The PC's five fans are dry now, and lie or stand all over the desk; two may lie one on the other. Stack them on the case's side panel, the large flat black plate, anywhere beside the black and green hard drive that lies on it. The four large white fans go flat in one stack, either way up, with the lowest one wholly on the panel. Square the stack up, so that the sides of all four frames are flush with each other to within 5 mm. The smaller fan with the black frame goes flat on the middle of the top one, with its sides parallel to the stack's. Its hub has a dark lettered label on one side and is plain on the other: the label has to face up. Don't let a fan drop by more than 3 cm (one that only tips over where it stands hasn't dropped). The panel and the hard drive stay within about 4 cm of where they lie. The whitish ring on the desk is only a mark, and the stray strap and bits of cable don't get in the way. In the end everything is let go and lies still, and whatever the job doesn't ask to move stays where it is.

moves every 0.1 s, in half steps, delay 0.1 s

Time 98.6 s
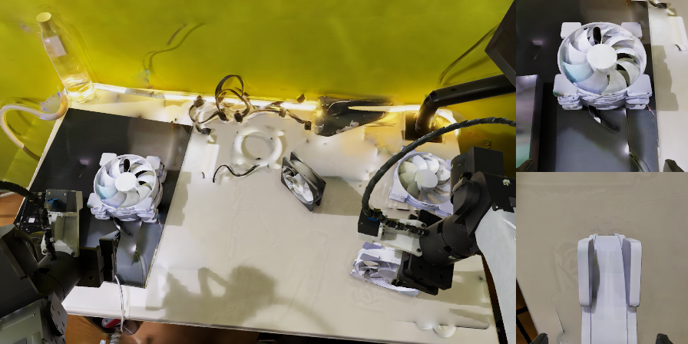C558 R563668305477597508535500594065 L435661316504561579600499495079

R499506508506500499500
R499500506506500499500
R499498506506500499460
R499498506506500499460
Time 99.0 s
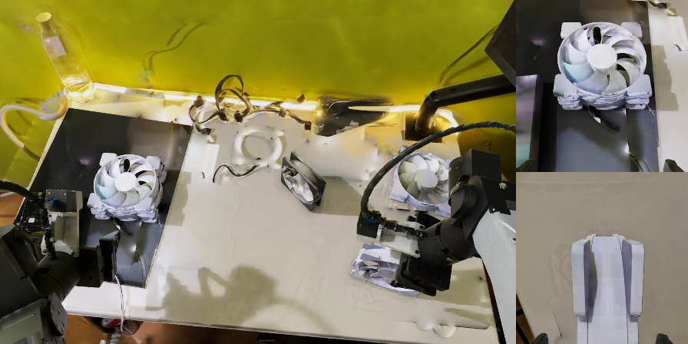C558 R563670305478597508535500594056 L435661316504561579600499495079

R499498504506500499460
R498498502504500500474
R498498502504500500476
R498498502504500500476
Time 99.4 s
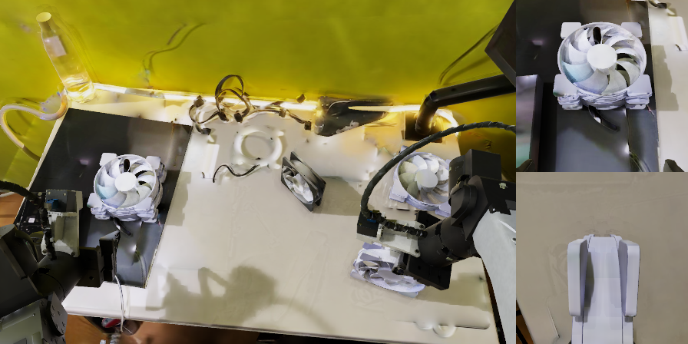C558 R563670306478597509535499594025 L435661316504561579600499495079

R498498502504500500476
hold
hold
hold
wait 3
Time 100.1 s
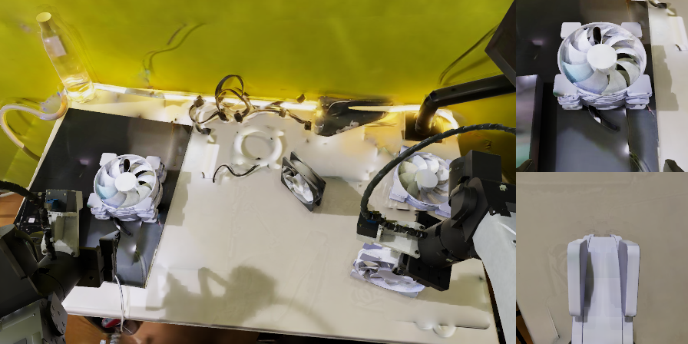C558 R563670305478597510535498594025 L435661316504561579600499495079

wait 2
R483460508501504506490
R465422514499510510490
R438420524496520519490
R412440523492526529490
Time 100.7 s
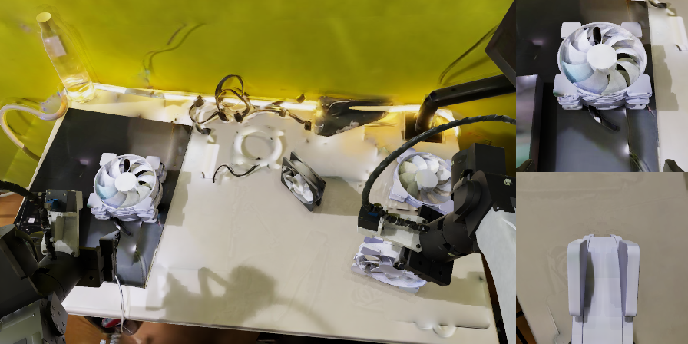C558 R562664308478597513538496592025 L435661316504561579600499495079

R412478507484526532490
R412494507478528535490
R412494519480532535490
R420494524484528532490
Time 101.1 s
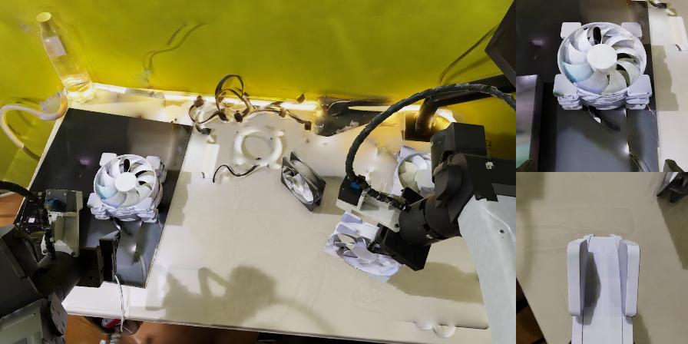C558 R550658311468594514549503587025 L435661316504561579600499495079

R413492527484530534490
R411490533486532536490
R420490536490530531490
R414488539490530533490
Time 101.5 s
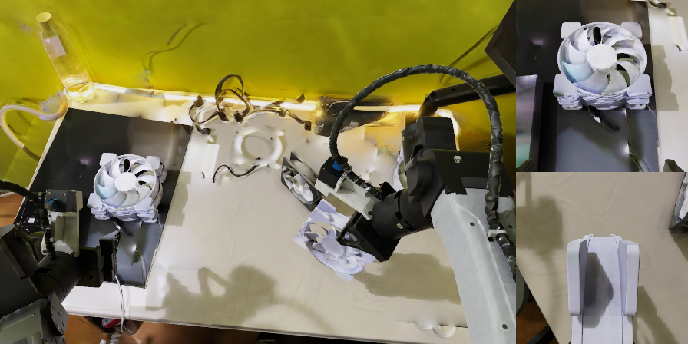C558 R538657313458590513559516579025 L435661316504561579600499495079

R408488541490532535490
R418490540492528533490
R412492541490530533490
R410496541488532536490
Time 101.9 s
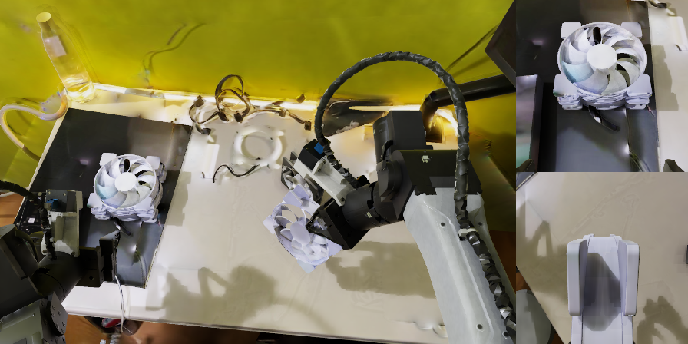C558 R526654316449585517567526569025 L435661316504561579600499495079

R418498536488528534490
R414496537490528535490
R411490543492530535490
R418490540494528533490
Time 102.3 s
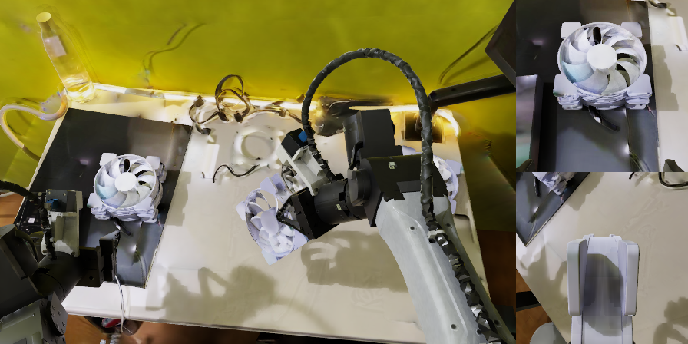C558 R514654320442579521573539557025 L435661316504561579600499495079

R413480545496528535490
R409474547496530537490
R419472546498528532490
R415470547498528534490
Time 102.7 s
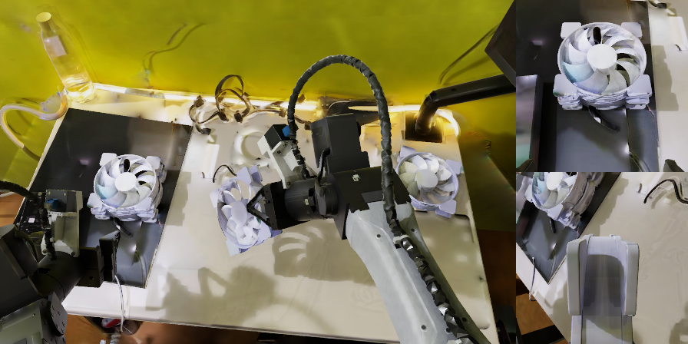C558 R501654323436572526575551543025 L435661316504561579600499495079

R411470549498530536490
R421476548498526532490
R416478551496526535490
R414482555492526535490
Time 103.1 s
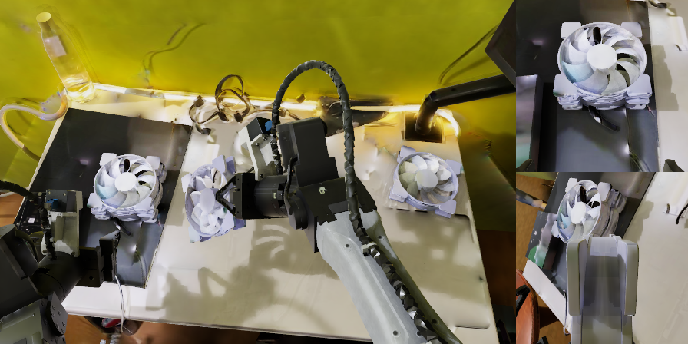C558 R488651327430564532572563530025 L435661316504561579600499495079

R426490553492522531490
R420494554488520534490
R415484559489520538490
R428472557496516533490
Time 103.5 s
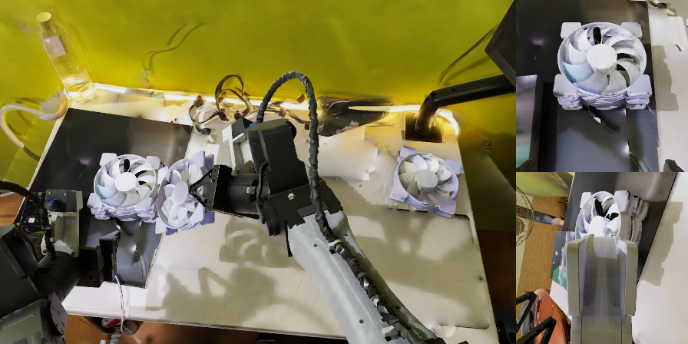C558 R477653330426558533565575515025 L435661316504561579600499495079

R422468554492512537490
R416468555489512542490
R429470547494508537490
R420478540492506537490
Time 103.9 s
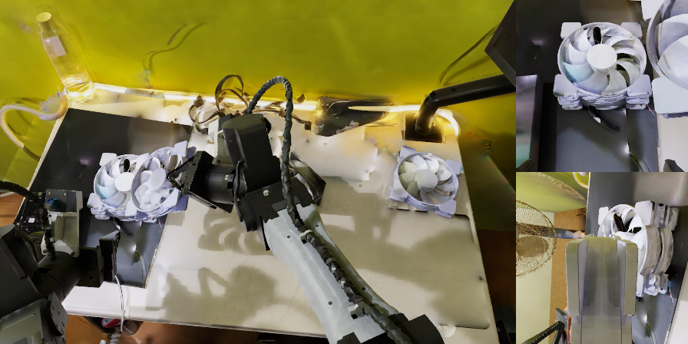C558 R466653335420550534554584502025 L435661316504561579600499495079

R412478539491506539490
R418472540494504537490
R425488531501502528490
R436500524506500519490
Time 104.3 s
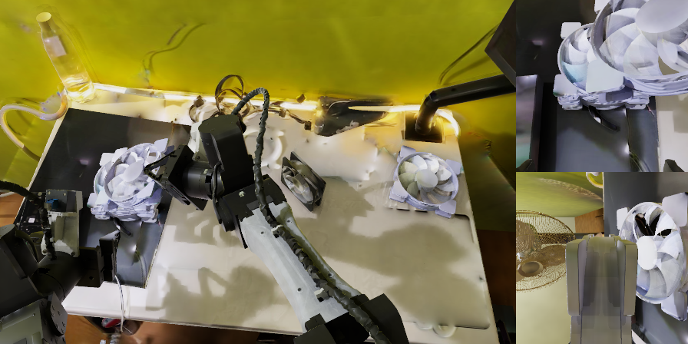C558 R455655338416543533542590490025 L435661316504561579600499495079

R445504525512500515490
R451504524513500510490
R465504524515502508490
R477500525517502508490
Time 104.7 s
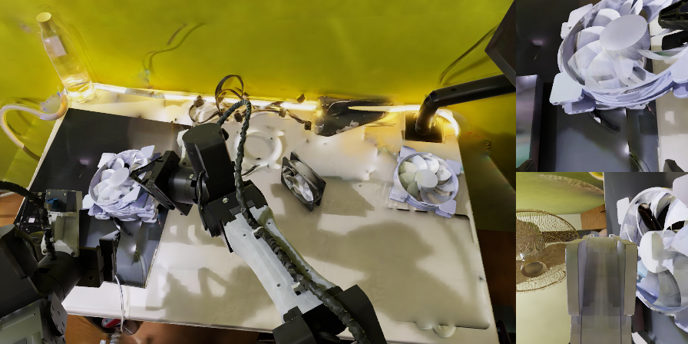C558 R449659338414541530538591487025 L435661316504561579600499495079

R485496526519504508490
R487498526517504508490
R489508524515502506490
R490518519513502504490
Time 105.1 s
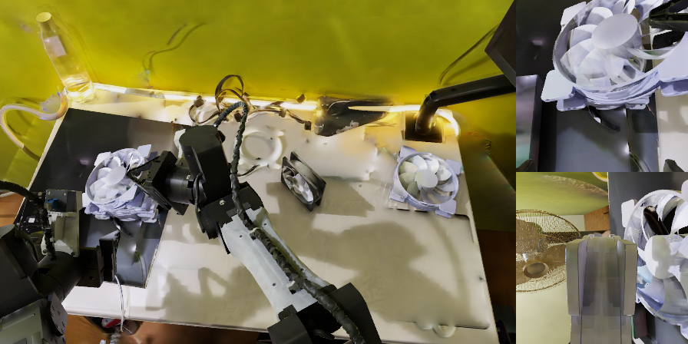C558 R447659339413538532537592489025 L435661316504561579600499495079

R492526517512502503490
R492522515510502503490
R492514515512502503490
R490506517513502504490
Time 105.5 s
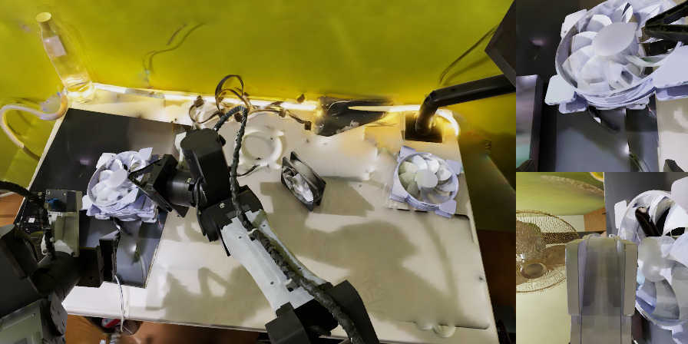C558 R447662339413538532537592489025 L435661316504561579600499495079

R490504517513502504490
R492504517513502504490
R492506517512502503490
R492506515510502503490
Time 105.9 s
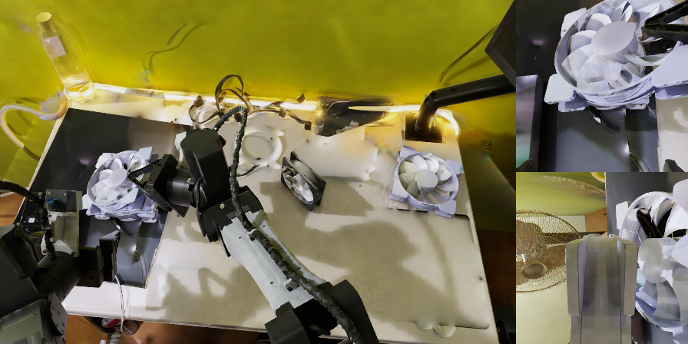C558 R447662339413538532536593490025 L435661316504561579600499495079

R492506515510502503490
R492506515510502503490
R492506515510502503490
R492506515510502503490
R492506515510502503490
R492504515510502503490
R493498511508502501490
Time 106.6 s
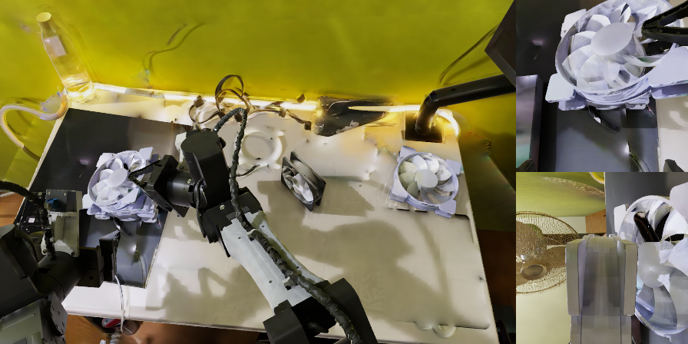C558 R447663340413537533536593490025 L435661316504561579600499495079

R495488507508500503490
R495482505508500503490
R495482505508498503490
R494484503506498501490
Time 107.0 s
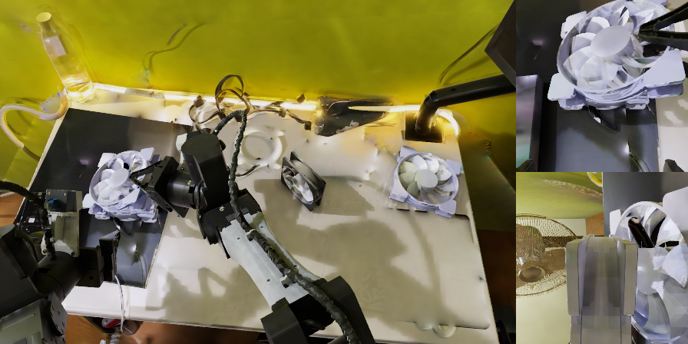C558 R447664341413536534536593491025 L435661316504561579600499495079

R494486503
R494486503
R494486503
R494486503
R494486503
R494486503
R496488502
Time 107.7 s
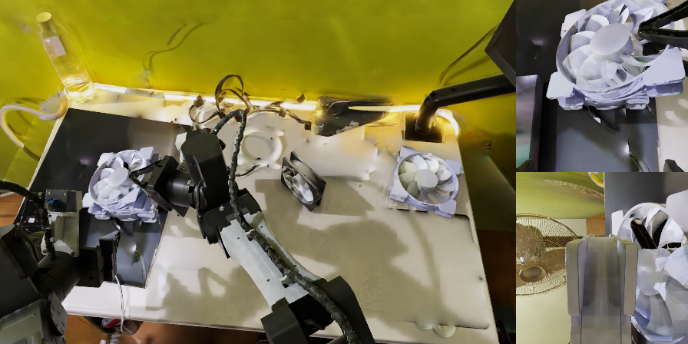C558 R447664341413536534535593492025 L435661316504561579600499495079

R498492500
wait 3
R500510496
R497522492
R497522494
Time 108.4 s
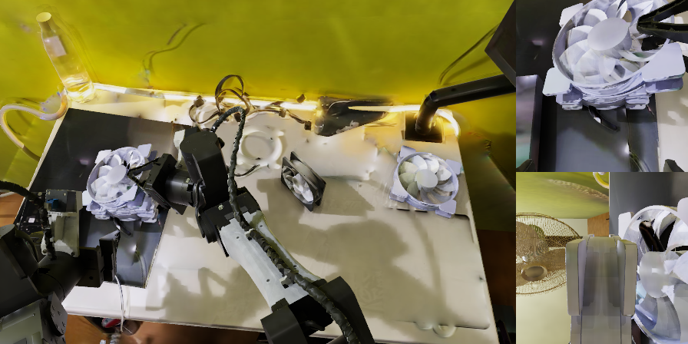C558 R446663342413535534535593494025 L435661316504561579600499495079

R499522494
R501522494498502500527
R503520496498502498527
R503518496498502498523
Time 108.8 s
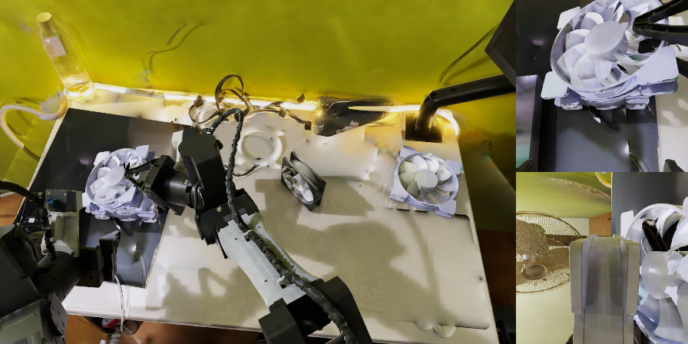C558 R445663341412534534535594496040 L435661316504561579600499495079

R505520495
R505520495
R505520495
R505522495494502483500
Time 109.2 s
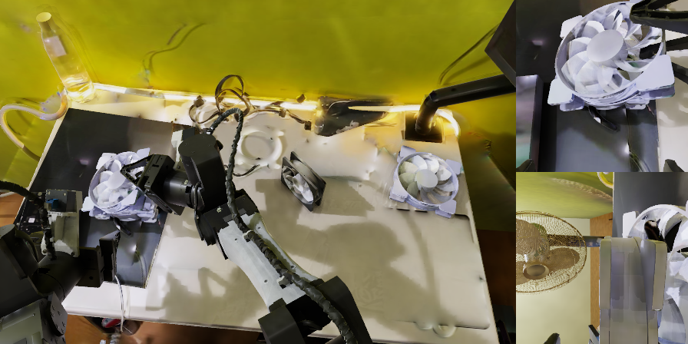C558 R445663342412533535534594496051 L435661316504561579600499495079

R503524496492502467500
R509520495488502453500
R515516494489502445500
R537530487486502455500
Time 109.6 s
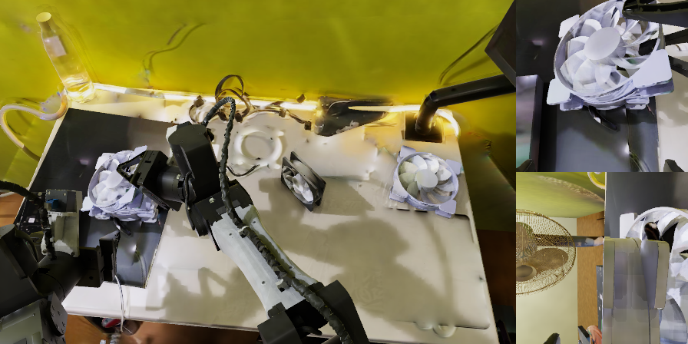C558 R444661342416543535544590497051 L435661316504561579600499495079

R556550481484502466500
R572560477481504476500
R574538479484502484500
R571484489497506488483 L509496523
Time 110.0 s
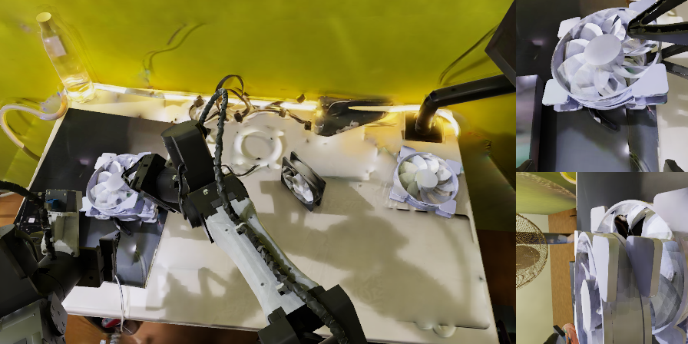C558 R449668340424557532558581493051 L435661316504561579600499495079

R556432497507508493483 L515494542
R542408497513508494491 L517492554
R534424496509508493500 L504490548502494502500
R528458497510514485500 L492486531504490503500
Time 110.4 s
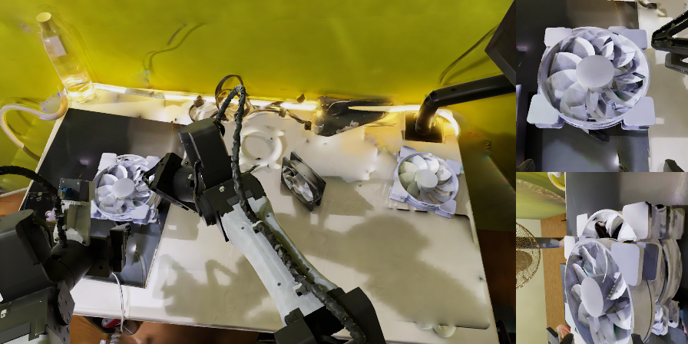C558 R455663340426557535559580494035 L439662321508563577600498491079

R524488497511522476500 L488486518504490503500
R522496499514528470500 L489486511504494503500
R516486498520530469500 L493490509
R513468504524532469500 L497492506
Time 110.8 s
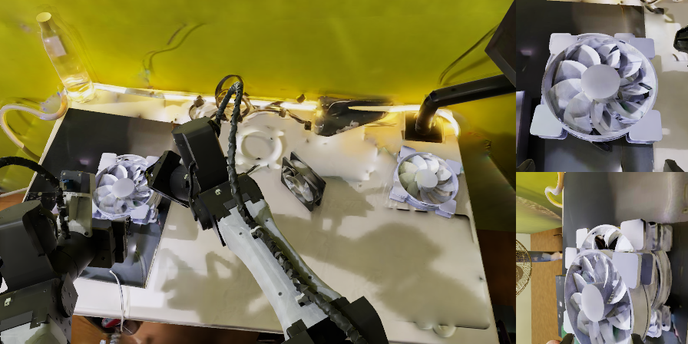C558 R457662341435561545566575494035 L438661323505563578600499494079

R519460510529534470500 L497494506
R522466513523528477500 L497494506
R522476513518524484500 L497494506
R521486509512518486500 L497494506
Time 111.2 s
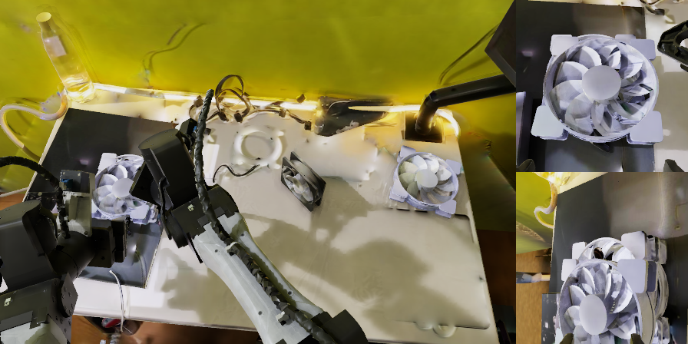C558 R455661342448563558574567495035 L438661323505562578600499494079

R517492508509516489500 L497494504
R512498503507512491500 L497494504
R512498501503510492500 L497494504
R512500499501508494500 L499494504
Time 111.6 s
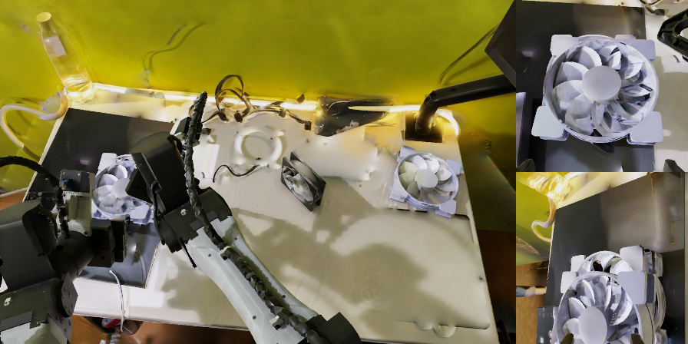C558 R455660344453561564576564495035 L438661323505562578600499494079

R516504498499506494500 L499494504
R516504498499506494500 L499496504
R516504498498506496500 L499496504
R516504498498506496500 L499498504
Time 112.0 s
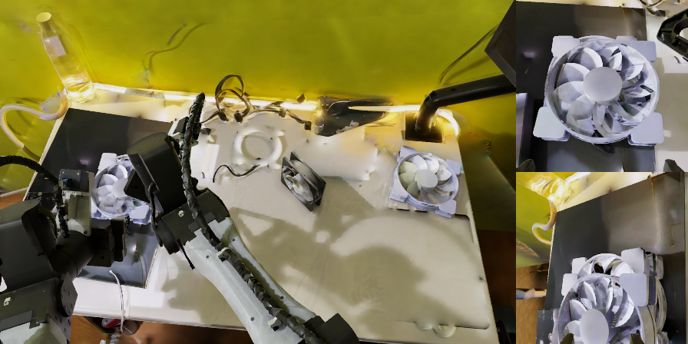C558 R455660344454561565577564495035 L438661323505562578600499495079

R514504496498506496500 L499498504
R514504496498506496500 L499498504
R514506496497506494500 L499498504
R514506496498504496500 L500498504
R514506496498504496500 L500496502
R514504496498504496500
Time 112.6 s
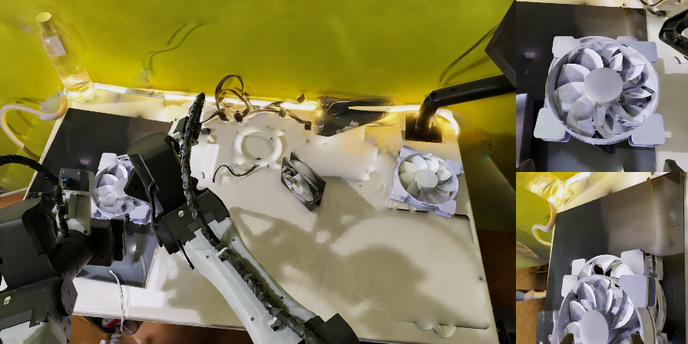C558 R455660344454560565577564495035 L438661324504562578600500495079

R513506494495504495500
R513506494495504495500
R513506494495504495500
R515506494495504495500
R513506494495504495500
R515506494495504495500
R515506494495504495500
R513506494495504495500
R513506494495504495500
R515506494495504495500
R515508494495504495500
R513506494495504495500
R515506494495504495500
R516530514495504495500 L500532500
R518552534495504495500 L500560498
R520570550495504495500 L501586496
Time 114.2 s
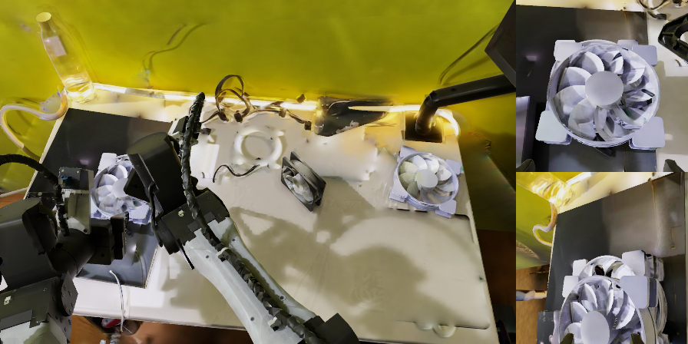C558 R455660345454560566577564496035 L437661324504561579600500495079

R519570540495504495500 L501576496
R523570523493504495500 L500558502
R519556510 L499544506
R513536504 L499534504
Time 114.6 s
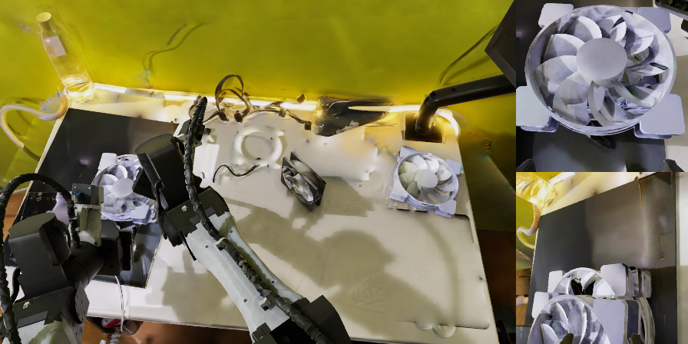C558 R456668350455561566578563495035 L438672323504563577600499495079

R512538501 L499524512
R514538498494502497500 L501508522
R516540496492502497500 L501506524
R518542496491502495500 L499500526
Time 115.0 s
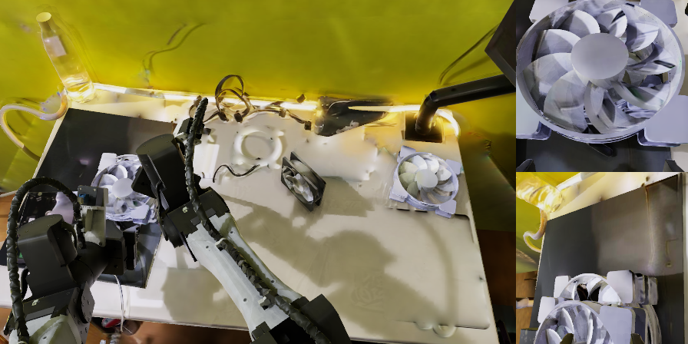C558 R455668351454558567577564496035 L438675325505563578600499494079

R518542496491502495500 L497494527
R518538496491502495500 L497496525
R518538496491502495500 L497498523
R518540496489502495500 L497498523
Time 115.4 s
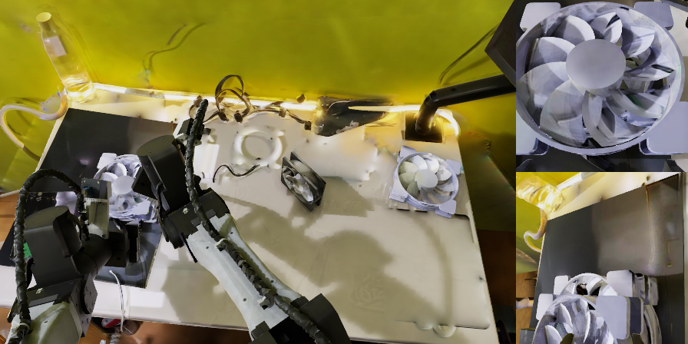C558 R455668351454558567576564497035 L439675328505563578600499494079

R518538496489502495500 L497498523
R518540496489502493500 L496496517
R518540496489502493500 L495498511
R518538496489502493500 L497498506
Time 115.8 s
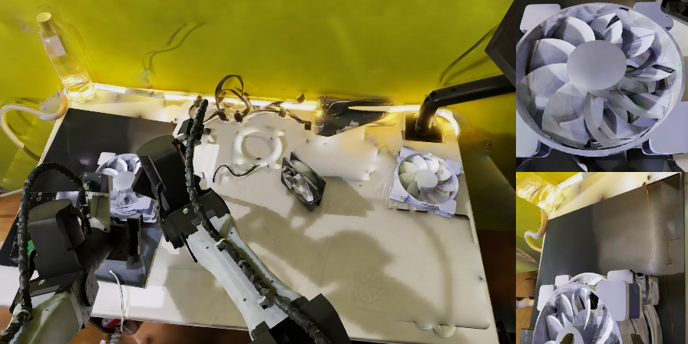C558 R455668351454558567576564497035 L439675331504563578600500495079

R518538496489502493500 L497500504
R518538496491502493500 L497500504
R518538496491502493500 L499502504
R518538496489502495500 L499502504
R518538496489502495500 L499502504
